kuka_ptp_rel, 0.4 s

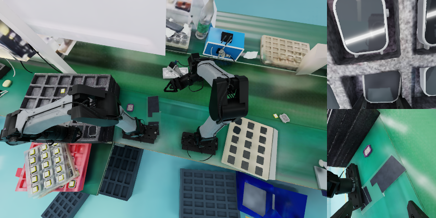R joints 18 97 64 -56 -53 -32, 237 48 129, -24 76 -60, 66 -33 -67, 72. L joints 112 95 80 -79 5 111, -92 433 152, 10 -2 -100, 2 -100 2, 40. Camera -120 14 765, 34 6 -94, 17 -98 0

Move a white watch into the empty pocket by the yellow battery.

L: PTP_REL {A1 0.03, A2 -0.08, A3 -0.01, A4 0.07, A5 0.15, A6 0.11}
L: GRIP(54.8)
